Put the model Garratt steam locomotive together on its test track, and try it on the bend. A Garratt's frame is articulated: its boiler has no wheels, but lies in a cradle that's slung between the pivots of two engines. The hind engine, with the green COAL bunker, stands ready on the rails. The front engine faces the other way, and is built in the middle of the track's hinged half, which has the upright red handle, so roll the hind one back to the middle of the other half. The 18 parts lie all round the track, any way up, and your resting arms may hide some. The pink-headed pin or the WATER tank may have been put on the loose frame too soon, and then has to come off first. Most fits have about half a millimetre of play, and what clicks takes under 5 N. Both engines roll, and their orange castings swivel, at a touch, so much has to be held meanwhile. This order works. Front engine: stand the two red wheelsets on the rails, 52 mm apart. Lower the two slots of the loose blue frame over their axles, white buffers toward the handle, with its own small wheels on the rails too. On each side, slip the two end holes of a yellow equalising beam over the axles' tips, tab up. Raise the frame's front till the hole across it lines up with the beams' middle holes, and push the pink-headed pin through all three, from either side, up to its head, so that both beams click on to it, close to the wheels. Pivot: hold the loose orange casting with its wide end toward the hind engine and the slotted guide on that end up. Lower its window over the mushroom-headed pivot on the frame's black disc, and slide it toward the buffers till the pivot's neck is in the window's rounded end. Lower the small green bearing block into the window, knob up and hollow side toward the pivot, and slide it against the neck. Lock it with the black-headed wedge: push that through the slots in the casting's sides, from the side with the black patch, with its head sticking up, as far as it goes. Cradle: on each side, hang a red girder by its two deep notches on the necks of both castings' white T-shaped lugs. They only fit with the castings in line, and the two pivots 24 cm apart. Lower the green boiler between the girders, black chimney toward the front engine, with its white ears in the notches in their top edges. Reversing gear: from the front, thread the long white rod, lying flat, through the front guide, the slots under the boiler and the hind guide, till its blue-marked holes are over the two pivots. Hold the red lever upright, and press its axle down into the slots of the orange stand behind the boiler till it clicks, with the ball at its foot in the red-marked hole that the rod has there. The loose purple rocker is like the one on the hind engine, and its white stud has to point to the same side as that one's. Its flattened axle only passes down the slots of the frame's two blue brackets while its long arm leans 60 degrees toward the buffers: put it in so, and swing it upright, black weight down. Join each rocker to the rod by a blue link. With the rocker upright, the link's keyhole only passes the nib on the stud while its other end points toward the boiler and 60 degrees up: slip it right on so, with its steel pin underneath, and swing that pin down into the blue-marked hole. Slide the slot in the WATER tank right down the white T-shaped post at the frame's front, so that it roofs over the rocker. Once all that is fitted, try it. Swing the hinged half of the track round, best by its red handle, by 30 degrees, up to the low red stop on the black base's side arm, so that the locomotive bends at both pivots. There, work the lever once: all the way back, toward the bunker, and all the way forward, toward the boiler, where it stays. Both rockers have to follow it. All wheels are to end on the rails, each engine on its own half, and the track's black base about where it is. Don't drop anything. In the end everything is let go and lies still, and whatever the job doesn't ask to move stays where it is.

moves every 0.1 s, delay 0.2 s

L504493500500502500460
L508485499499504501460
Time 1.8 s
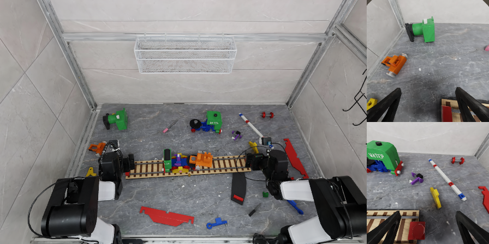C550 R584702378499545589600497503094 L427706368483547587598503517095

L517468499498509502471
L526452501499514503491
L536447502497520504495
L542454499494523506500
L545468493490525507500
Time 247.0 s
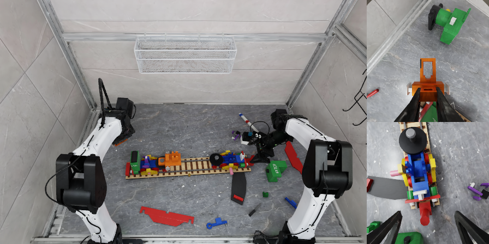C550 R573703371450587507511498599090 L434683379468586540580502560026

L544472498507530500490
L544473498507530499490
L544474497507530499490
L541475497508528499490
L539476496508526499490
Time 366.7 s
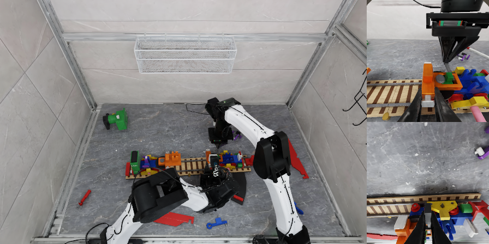C550 R541706382503600497600497502010 L528704358497522597600497504021

R498496496
R498497497
R498497496
R498497493502500500500
R498497492
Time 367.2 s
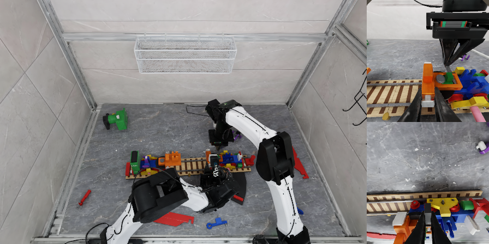C550 R541706380503600498600497502010 L528704358497522598600497504021

R498498493
R499499495503500501500
R499499495
R499499495
R500500495501500499500
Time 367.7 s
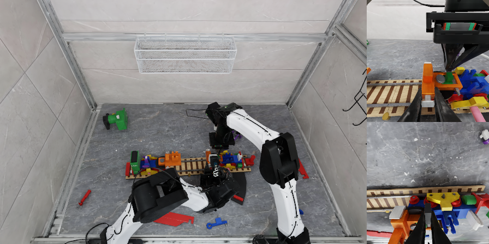C550 R541705375503600498600497502010 L528704358497522598600497504021

R500500497
R500500498
R499500498
R499500498
R499500498
hold
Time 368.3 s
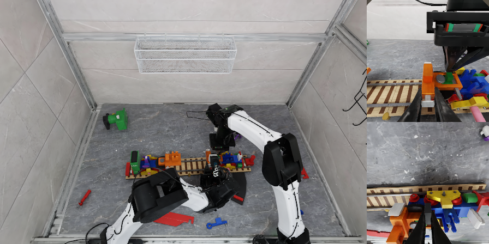C550 R541705375503600499600497502010 L528704358497522598600497504021

hold
hold
hold
R500500499500500501513
R500500500500500501513
R500500500500500501509
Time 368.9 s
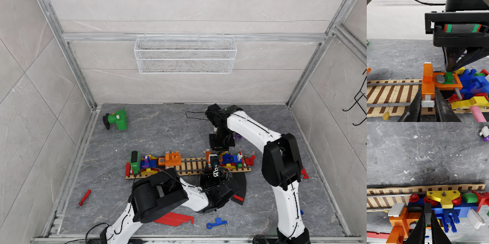C550 R541705374504600499600496502013 L528704358497522597600498504021

R500502504
R500504504
R500504504
R499503503
R499503503
R499503503
R500503503
R499503502
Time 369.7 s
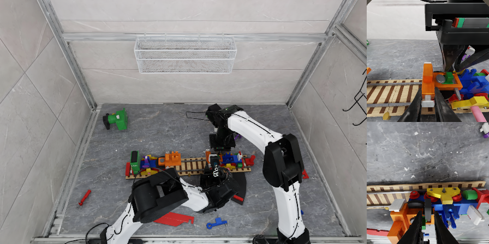C550 R541704373503600499600497502021 L528704358496522597600498504021

R500503501
R500503501
R500503500
R500503500
R500503500
R500503500
R500503500
R500502500
hold
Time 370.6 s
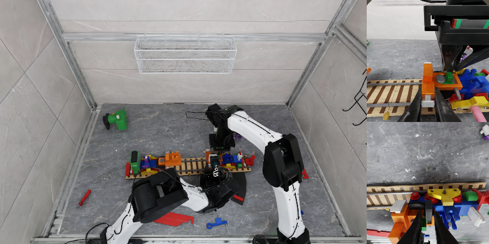C550 R541705374503600499600497502021 L528704358496522597600498504021

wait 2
R500492501
R500485500
R501479500
R502477498
R503483496
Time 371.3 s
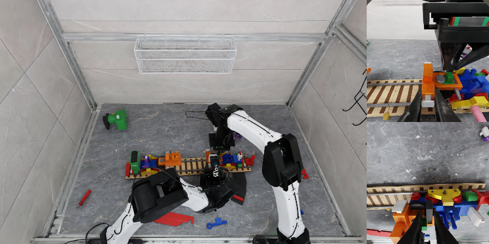C550 R540703375502600500600498502021 L528704358496522597600498504021

R503485495
R504486495
R503488496
R503489496 L502500499
R503491495 L504500499
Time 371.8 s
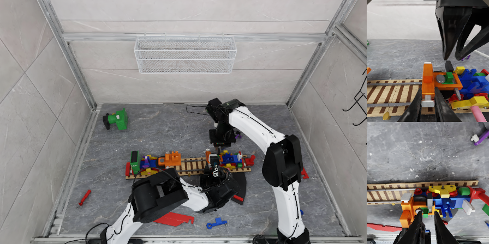C550 R540697375502600501600498502021 L528704358496522597600498504021

R503490496 L505500499500499500490
R503492497 L505500499
R503494497 L507500500
R503497496 L508500500500498500490
R503498497 L507500500
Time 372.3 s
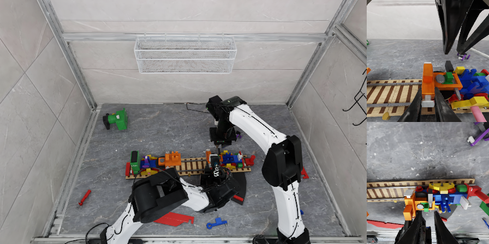C550 R540694375502600501600498502021 L529704358496522597600498504021

R502498497 L505500500
R502498498
R502498498
hold
hold
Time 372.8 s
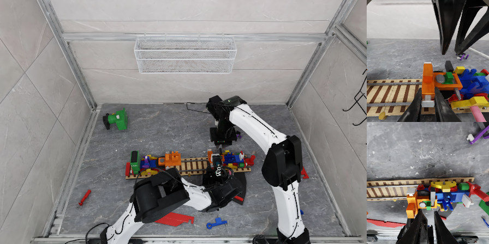C550 R541694374503600499600498502021 L530704358496523597600498505021

hold
hold
hold
hold
hold
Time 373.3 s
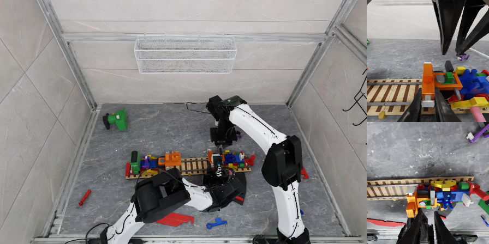C550 R541694374503600499600497502021 L531704358495522597600498506021

L500500500500499500514
L500500500500499500510
L499501500500500500507
L498505499
L497507498
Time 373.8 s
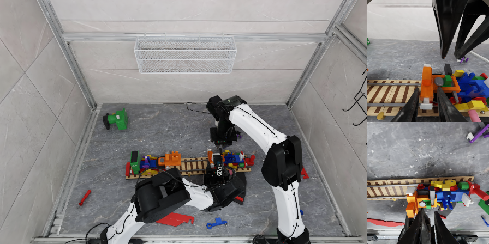C550 R541694374503600499600497502021 L531702358493521598600496508031

L498507498
L498507498
L498506499
L499504499
L501503499
L502501499
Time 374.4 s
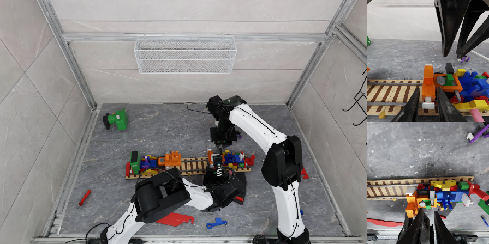C550 R541694374503600499600497502021 L530703358493521597600497508031

L502501500
hold
hold
hold
hold
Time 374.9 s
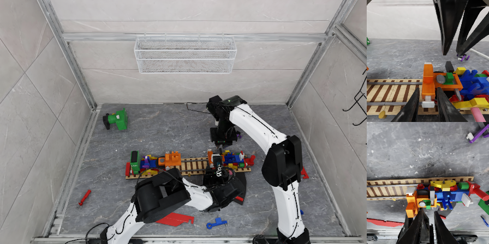C550 R541694374503600499600497502021 L531704358494522597600498507031

hold
R508499502501500500540 L500499497
R517498503501500500540 L500498494
R530499504501500500525 L500497490
R540498503501499500506 L500496486
R540495502 L499495485
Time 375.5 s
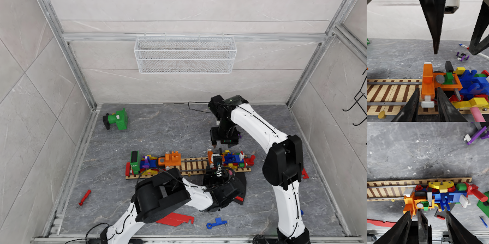C550 R545695375503600498600497501063 L531704358494522597600498506031

R539495504502497501500 L498492484
R539497504503496501500 L496489485
R541501503502496500500 L496486484502497499500
R529501501501496500500 L496484488503497498500
R528501502502496500500 L496481490503497498500
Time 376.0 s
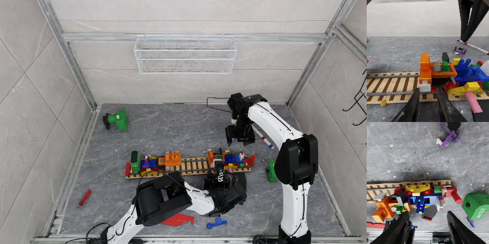C550 R563695377503600498600497500065 L532706352496525597600500504031

R530501502502495500500 L496479492503497497500
R537503501502496500500 L496478492503497497500
R530501501502497500500 L497477493504497497500
R531501502502497500500 L498477494504497497500
R531502502502496500500 L498477495504497497500
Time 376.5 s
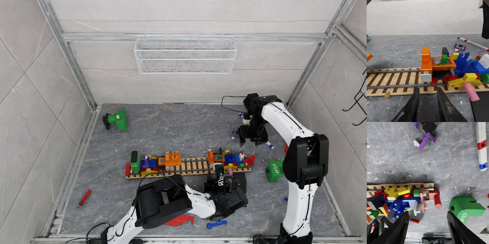C550 R578697379503600498600497501065 L532707349496525597600500504031

R537504502502496500500 L498476495504497497500
R529504500501497499500 L499476496504497496500
R530505501501497499500 L500475497504497496500
R531507502501496499500 L500475498504497496500
R537510502501495500500 L501474499504497496500
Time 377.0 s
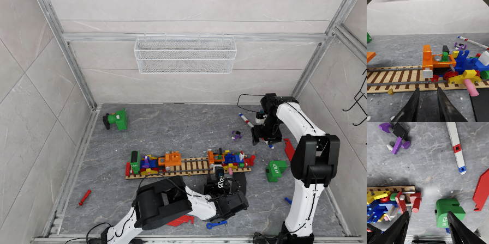C550 R591699381502600499600498502065 L531707347495526597600502505031

R530510501500497500500 L502474500504498495500
R530513501499497500500 L503473500505498495500
R529517501498496500500 L503476500504498495500
R534520503498496500500 L502484500503499497500
R527518504498497500500 L500495500
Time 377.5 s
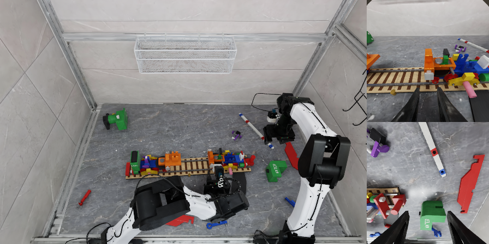C550 R604699383503600502600497504065 L531702347494523597600498506031

R530516506499497500500 L498502500
R531515508500496500500 L498504500
R536516509501496500500 L499504500
R528515506500497500500 L499504500
R526516505 L499504500
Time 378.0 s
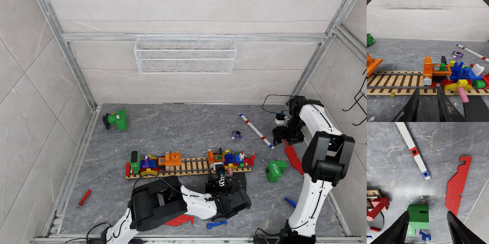C550 R618704384503600501600497506065 L532700347494522597600496507031

R521515506499496500500 L499504500
R520515507500496500500 L499504500
R518515505499497500500 L499504500
R516514502 L499504500
R512512503 L499503500
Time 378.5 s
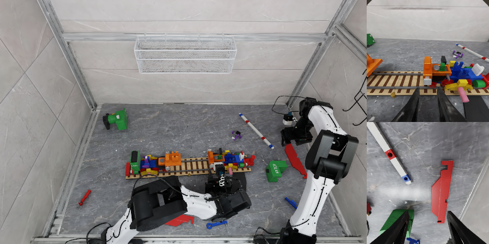C550 R628708386503600501600497507065 L532700347494521597600497507031

R508511502 L499503500
R507511502 L500502500
R508512502
R509512502
R509512502
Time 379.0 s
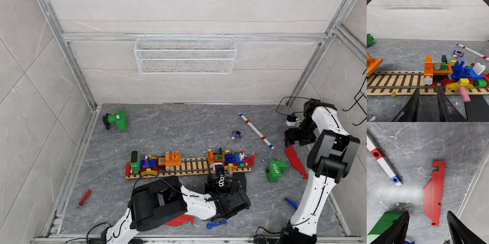C550 R632710386503600501600497508065 L531701347494522597600497507031

R506511502
R503509502
R501508502
R500508502
R500508501
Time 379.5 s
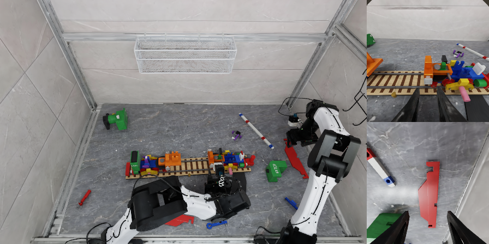C550 R635711387503600501600497508065 L531701347494522597600497507031

R499509500
R499508500
R500505501
R500502501
hold
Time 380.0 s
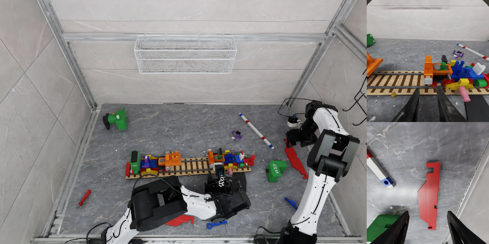C550 R635713387502600500600498508065 L531701347494522597600497507031

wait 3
R500502502501500500500
R500505504502500499500
R500513505
R499520504500499499500
R498521500
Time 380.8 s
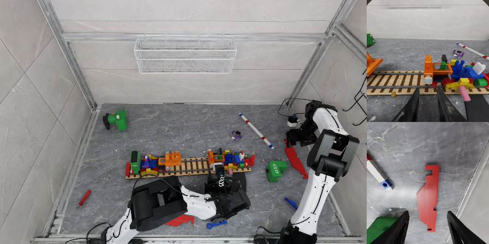C550 R635713389504600503600496508065 L531701347494522597600498506031

R497523496
R497521494
R497519494
R497518495
R497518495
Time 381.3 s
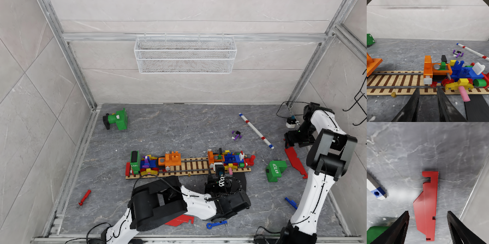C550 R636719390504600503600496508065 L531701347494522597600497506031

R497517494
R496515494
R496513493497500501500
R495512491496500501500
R495511491496500501500
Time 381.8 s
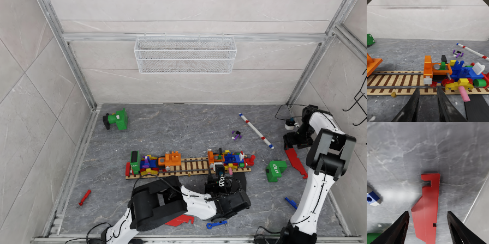C550 R636722390504600504600496508065 L531701347494522597600497506031

R495510491496500501500
R496509492496500501500
R496509492496500501500
R496508492496500501500
R496507492497500501500
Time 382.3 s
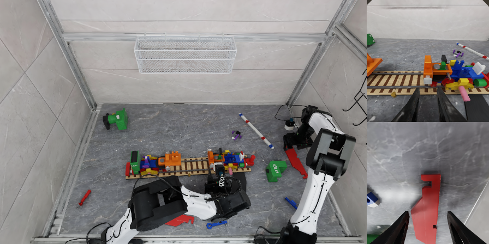C550 R636723390504600503600496508065 L531701347494522597600498506031

R496506493497500501500
R497504494
R498501498
R499500498
R499500498
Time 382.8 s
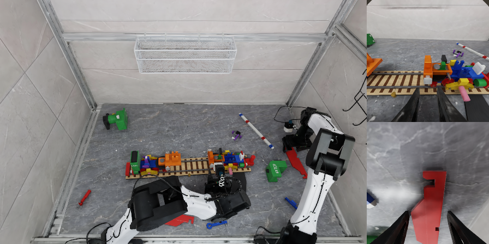C550 R635725388503600500600497509065 L531701347494522597600498506031

hold
R499500499500500500477
R500499499500500500477
R500500499500500500487
R501499500500500500495
R501499500500500500495
R501499500500500500495
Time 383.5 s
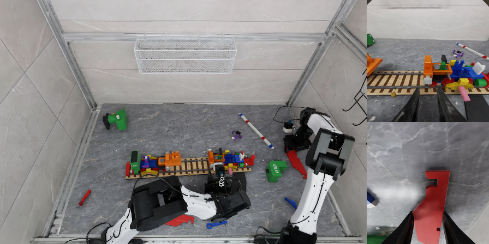C550 R635725388503600500600497509047 L531701347494522597600498506031

R501499500500500500489 L498495501499502500500
L496490503497504500500
L494481504495508500500
L492471503494512500500
L492461505493515498500
L495460505493516497500
L496467504493516498500
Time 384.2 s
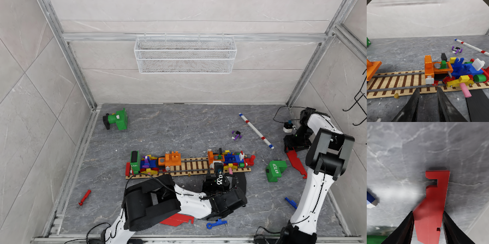C550 R635725388503600500600497509047 L529697348502529596600500497031

L498479501495513499500
L498485500495512500500
L498487499496511500500
L497485499496510500500
L495483500497509499500
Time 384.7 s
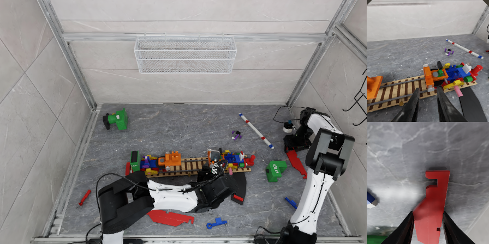C550 R635725388503600500600497509047 L528688350516536592599499483031

L496486499497508499500
L495488499497507500500
L494489498497507500500
L494487498498507500500
L494487498499506499500
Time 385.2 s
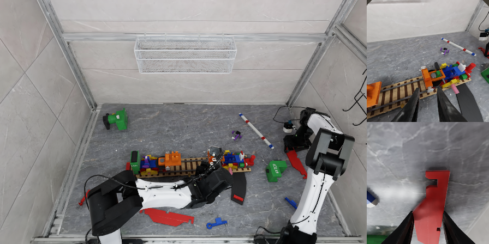C550 R634724387503600500600497509048 L527685350523540589597498476031

L495490498500504499500
L496494498
L496495498
L495494498
L495494498
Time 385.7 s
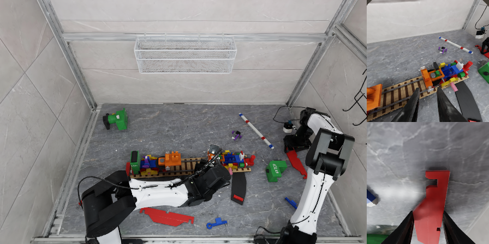C550 R634724387503600500600497509048 L527683351526541587596498472031

L496493499
L498492500
L500495501
L501498501
hold
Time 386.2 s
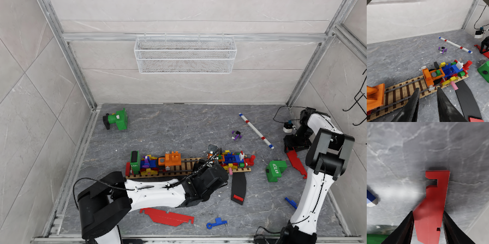C550 R634724387503600500600497509048 L526682350527541587596498471031

hold
R500500501 L500496501499502499500
L498492502497505499500
R500501501 L495483503494511500500
R500501500 L493476503492516501500
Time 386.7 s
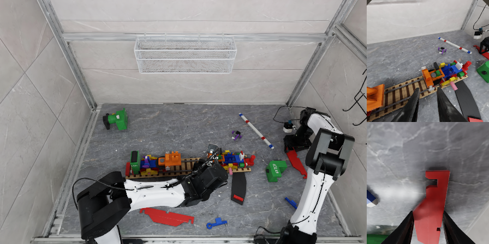C550 R634724388503600500600497509048 L526681351529541586595497470031

L493473501489521503500
L495474499488525504500
L499473497486527504500
L500472495486529504500
L500472492486530504500
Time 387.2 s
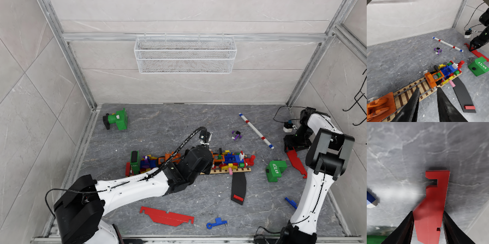C550 R635724388503600500600497509048 L519670355544550574588492453031

L499474490485531504500
L499477488486529503500
L499480487486527503500
L500485486485528504500
L499489488483529505500
